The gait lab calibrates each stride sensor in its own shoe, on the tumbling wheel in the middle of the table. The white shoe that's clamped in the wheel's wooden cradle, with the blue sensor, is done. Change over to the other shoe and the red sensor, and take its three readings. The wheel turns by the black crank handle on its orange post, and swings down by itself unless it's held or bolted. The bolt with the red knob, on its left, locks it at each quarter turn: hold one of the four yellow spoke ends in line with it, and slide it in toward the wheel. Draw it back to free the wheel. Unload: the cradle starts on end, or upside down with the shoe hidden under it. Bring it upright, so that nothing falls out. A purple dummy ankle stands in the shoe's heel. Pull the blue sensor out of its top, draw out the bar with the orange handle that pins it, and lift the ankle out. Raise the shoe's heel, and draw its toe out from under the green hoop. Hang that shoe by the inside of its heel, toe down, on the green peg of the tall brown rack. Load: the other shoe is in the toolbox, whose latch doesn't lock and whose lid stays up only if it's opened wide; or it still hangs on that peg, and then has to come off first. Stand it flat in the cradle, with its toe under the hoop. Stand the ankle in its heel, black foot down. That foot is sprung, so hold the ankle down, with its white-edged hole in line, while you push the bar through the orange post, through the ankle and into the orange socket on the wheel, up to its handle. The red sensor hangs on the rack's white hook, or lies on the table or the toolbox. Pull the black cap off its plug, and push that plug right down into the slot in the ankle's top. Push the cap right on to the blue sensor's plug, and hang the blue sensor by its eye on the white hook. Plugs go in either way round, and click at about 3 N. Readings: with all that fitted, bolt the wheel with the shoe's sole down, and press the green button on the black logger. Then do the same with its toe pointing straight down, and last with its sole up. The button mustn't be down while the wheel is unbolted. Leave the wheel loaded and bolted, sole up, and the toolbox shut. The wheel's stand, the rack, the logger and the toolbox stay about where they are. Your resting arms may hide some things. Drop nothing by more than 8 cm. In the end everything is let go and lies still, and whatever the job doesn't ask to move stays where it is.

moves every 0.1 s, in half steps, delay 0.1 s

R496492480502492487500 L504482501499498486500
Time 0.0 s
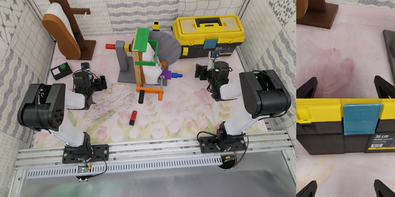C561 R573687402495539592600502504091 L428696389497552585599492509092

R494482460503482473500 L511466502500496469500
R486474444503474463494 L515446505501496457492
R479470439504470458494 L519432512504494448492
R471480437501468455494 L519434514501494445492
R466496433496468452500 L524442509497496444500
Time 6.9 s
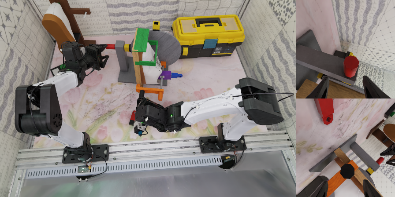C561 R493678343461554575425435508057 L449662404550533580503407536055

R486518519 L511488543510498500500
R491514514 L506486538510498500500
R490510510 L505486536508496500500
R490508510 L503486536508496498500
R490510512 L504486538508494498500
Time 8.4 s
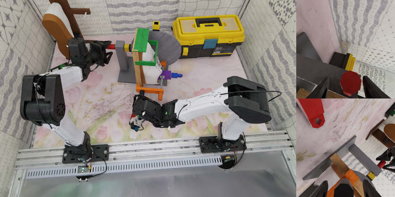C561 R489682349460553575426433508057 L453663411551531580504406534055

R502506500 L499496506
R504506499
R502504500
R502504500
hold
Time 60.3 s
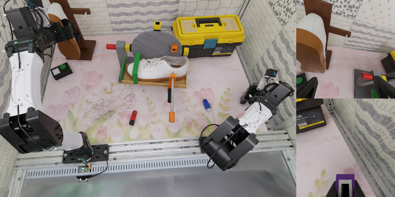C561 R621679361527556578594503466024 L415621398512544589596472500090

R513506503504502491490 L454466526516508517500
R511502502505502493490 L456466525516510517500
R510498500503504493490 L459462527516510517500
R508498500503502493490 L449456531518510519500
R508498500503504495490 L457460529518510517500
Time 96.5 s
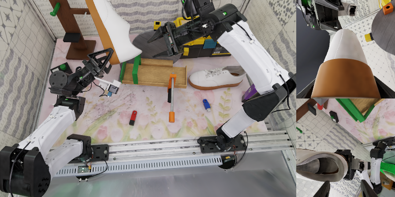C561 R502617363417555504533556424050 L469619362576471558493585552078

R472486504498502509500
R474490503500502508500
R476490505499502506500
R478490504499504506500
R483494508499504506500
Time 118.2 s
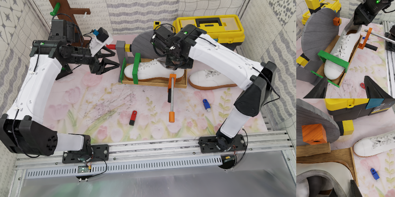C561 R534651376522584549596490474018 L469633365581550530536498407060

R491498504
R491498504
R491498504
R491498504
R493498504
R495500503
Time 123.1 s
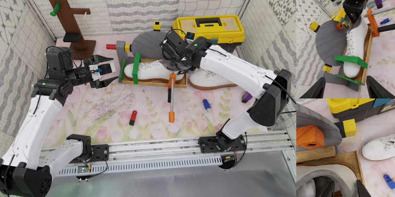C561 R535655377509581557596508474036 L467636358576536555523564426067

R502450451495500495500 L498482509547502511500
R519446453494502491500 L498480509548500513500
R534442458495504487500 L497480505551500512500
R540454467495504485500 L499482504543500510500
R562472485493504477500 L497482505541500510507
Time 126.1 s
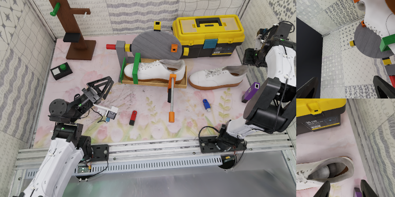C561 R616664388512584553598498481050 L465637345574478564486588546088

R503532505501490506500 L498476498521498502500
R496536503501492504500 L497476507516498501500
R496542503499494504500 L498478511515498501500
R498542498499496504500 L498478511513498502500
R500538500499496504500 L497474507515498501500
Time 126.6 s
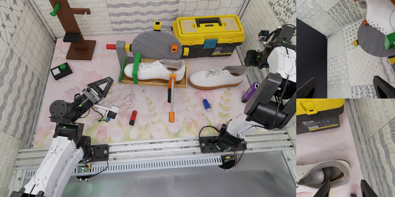C561 R619667390510583555599498485050 L465636346575475562485584552088

R500536498 L497472507514498499500
R500536498499498506500 L498470509514498499500
R497536496499498506500 L498470509514498499500
R495532495499498506500 L497470505512498500500
R493526495497498505500 L496468499512498500500
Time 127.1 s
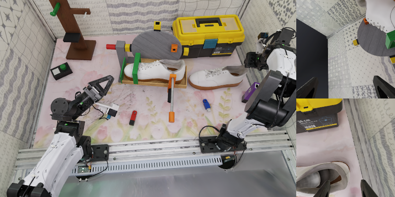C561 R620671391509583555599499486050 L466636348575475561484583554088

R493522495497498505500 L497468496512498500500
R493522493497498505500 L496468499512498498500
R493520493 L496470499510498498500
R491518494 L496474499508498498500
R493516493 L498484500
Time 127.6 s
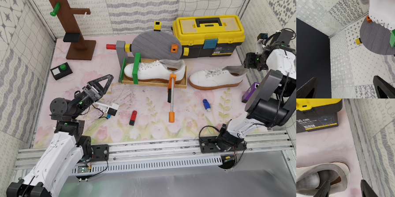C561 R620672391509583555599499486050 L466634347575472560484580557088

R495512495 L498494500
R497506496
R498504498
hold
hold
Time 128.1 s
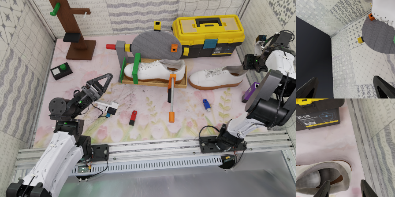C561 R619673390507584555599501487050 L465632347575471560484580558088

hold
R501514504500492500500
R502530508500484500500
R504542507500484500500
R502542508500486500500
R500522508502490500500
R500514512504494497500
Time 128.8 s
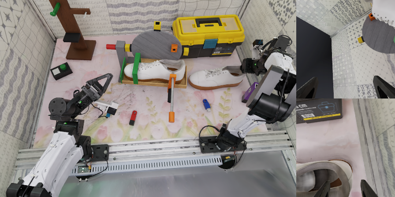C561 R619680390503585553600502492050 L465632347575471560484579559088

R502514510504496497500
R502520508
R499516506
R499512506
R499510506
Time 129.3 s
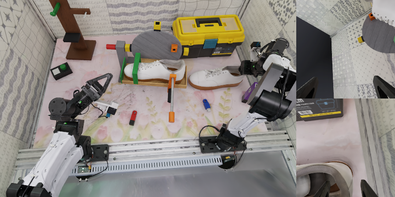C561 R620684391502584554600501495050 L465632347574471560484579559088

R499514506
R499518506
R499516506
R501508504
hold
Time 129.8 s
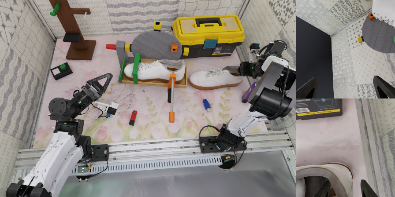C561 R620687392502584554600501495050 L465632347574471560483579558088

hold
hold
hold
hold
R498500500500500500460
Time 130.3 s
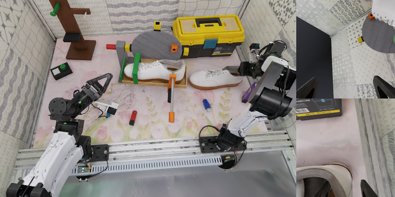C561 R620687392502584555600501495050 L465632347574471560483580558088

R498500500500500500460
R498500500500500500470
R502502498500502500482
R502502498500502500482
R502502498500502500483
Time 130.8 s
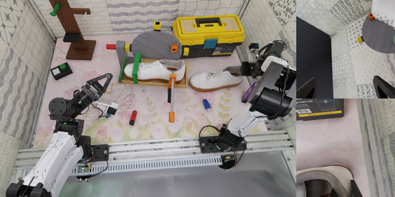C561 R619687392501583555600501496019 L465632347574471560484580558088

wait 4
R499482504502506500490
R498462509504510501490
R498444513506514501490
R498426519508516500490
R498400521511514504490
R501378524513512505490
R503344516518512511490
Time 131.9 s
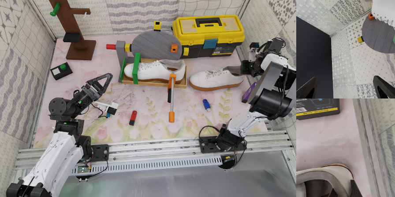C561 R620685392505586551599500489018 L465632347574471560484580558088

R498326502522514516490
R481316486533520520490
R474358485529514521490
R458356484535516523490
R451348488542518526490
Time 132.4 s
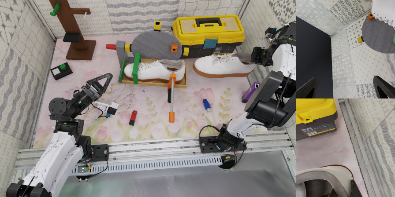C561 R621662390509582556598504479018 L465632347574471560484580558088

R450320486552524526490
R458338496549518521490
R455330499553516522490
R451332498554518524490
R457364499545512521490
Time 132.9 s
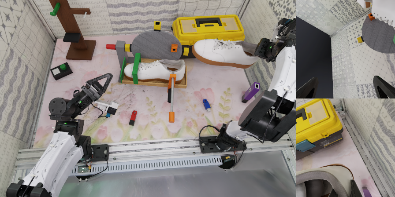C561 R616644385511574567592517466018 L465632347574471560484580558088

R450342496553514520490
R443328493558516523490
R449348498551510518490
R446334495557514519490
R443330489561516520490
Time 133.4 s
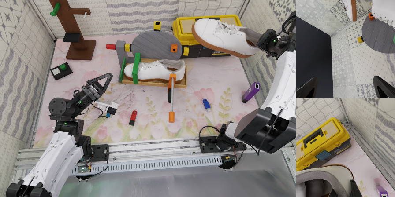C561 R610628382512563576585533459018 L465632347574471560484580558088

R454354493552512516490
R450340486559514519490
R446330485563518520490
R455350489557516517490
R445336483563516520490
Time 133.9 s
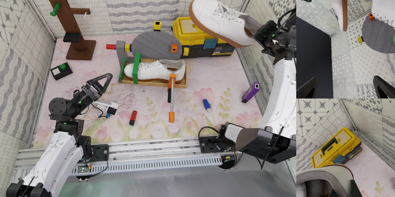C561 R600616380512553584578547459018 L465632347574471560484580558088

R471356486556514515490
R458344484563516520490
R471354486560514516490
R458346484565514519490
R474352485562512516490
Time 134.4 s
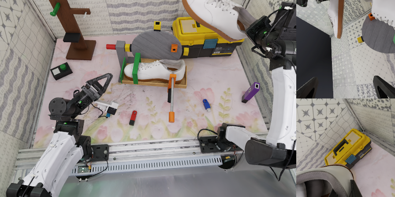C561 R590609378512546588572557460018 L465632347574471560484580558088

R464344483568512523490
R481350486564512522490
R474348485566512525490
R491356486562512522490
R470358484565510530490
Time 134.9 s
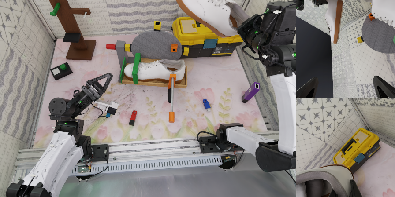C561 R582605377511540591570562464018 L465632347574471560484580558088

R451360479567506537490
R432362479568504545490
R433380481561502551490
R444394485552504557490
R451406488545506560490
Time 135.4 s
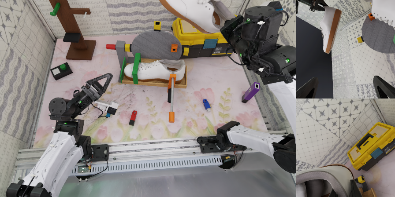C561 R564601375500530595568570478018 L465632347574471560484580558088

R473404489542508557490
R470412492536504558490
R460422496531500561490
R446430495525496562490
R434440495519488562490
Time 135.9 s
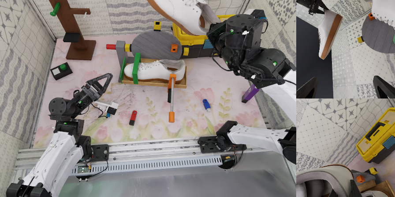C561 R554603374493527596560578482018 L465632347574471560484580558088

R434444495513488563490
R444440497513490563490
R436442497507486564490
R430448496503482563490
R438442496504484558490
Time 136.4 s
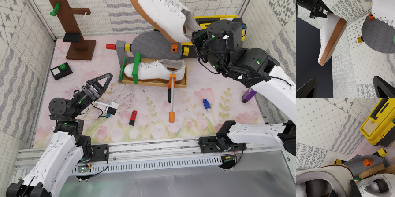C561 R541610373480534592551584481018 L465632347574471560484580558089

R431446494499482557490
R427450494494478558490
R442442495498484551490
R436444495494482550490
R429444494490480551490
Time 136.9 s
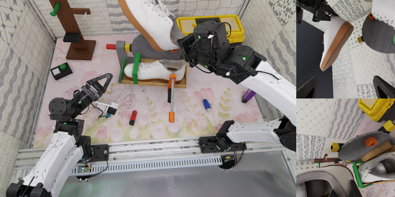C561 R527619372463545581542586471018 L465632347574471560484580558089

R419442494485476554490
R415438493483474555490
R415426493481476555490
R415418495481476555490
R414414497481476555490
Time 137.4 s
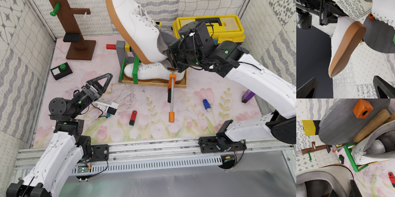C561 R515630369449561560539579453018 L465632347574471560484580558089

R413416495480476551490
R413418493479474549490
R413418493479474545490
R415418493479472545490
R415418493478472543490
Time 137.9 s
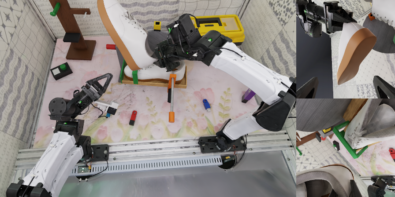C561 R502636367437569535536566434018 L465632347574471560484580558089

R436410495492478540490
R438408494493478538490
R442406494495478538490
R440406498495478538490
R451408502505482534490
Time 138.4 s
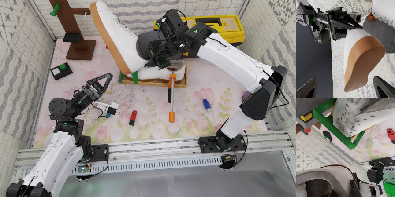C561 R493639365431571513538551423018 L465632347574471560484580558089

R457412501506484531490
R459410500509484533490
R457408501509484533490
R456410503509484533490
R458412503509484533490
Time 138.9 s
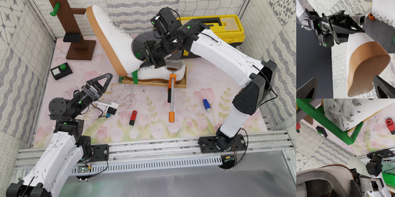C561 R489640364429571502541543419018 L465632347574471560484580558089

R458414503509484533490
R462416502511484533490
R468412504515486534490
R473410506519488533490
R475408507521488532490
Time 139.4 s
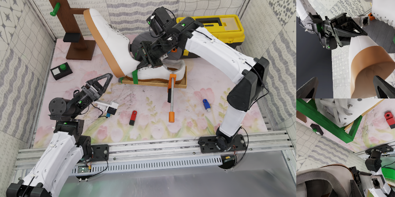C561 R486641363429570495542537417018 L465632347574471560484580558089

R475408507521490532490
R475408507523490532490
R475416509522490530490
R479432508519492525490
R487450507516494519490
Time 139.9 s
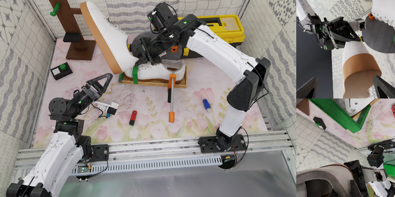C561 R484634363424564495541542419018 L465632347574471560484580558089

R493468506513496512490
R498482502507500507490
R502488500
R504490499
R504496499
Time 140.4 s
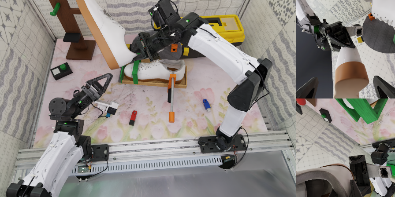C561 R483629364419559496540550423018 L465632347574471560484580558089

R502504500
R500512502
R500514502
R500514502
R500514502
R500512502
R500512502
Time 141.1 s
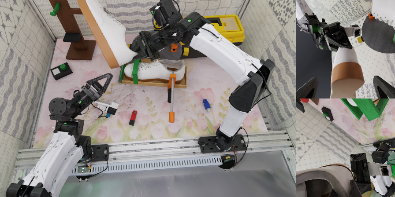C561 R483628364419558497539551424018 L465632347574471560484580558089

R500508502
R500508502
R500506502
R500504502
R500504502
R500504500
hold
L516498517507502503500
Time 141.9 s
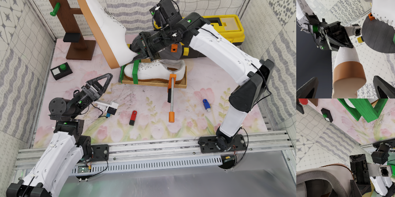C561 R483629364419559497539550423018 L465632347574471560484580558089

L528496529511506504500
L529494531513504503500
L523474524523502501500
L515450515531500500500
L515442511535500499500
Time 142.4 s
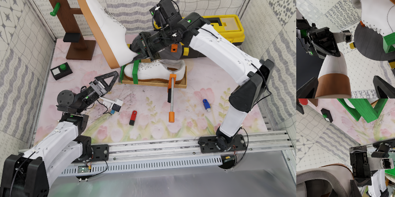C561 R483629364419559497539550423018 L470638354577476559483582555089

L513444512530500498500
L507444515526500499500
L502440520522500498500
L501442514520500498500
L501454504516502499500
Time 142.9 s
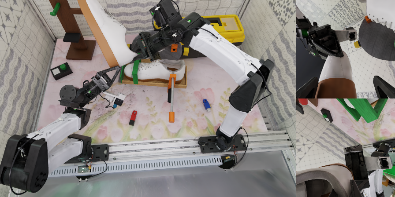C561 R483629364419559497539550423018 L472634358577472557484578561089

L500470498512502500500
L502474498510502500500
L502476498510502500500
L504476497510502500500
L502480498508502500500
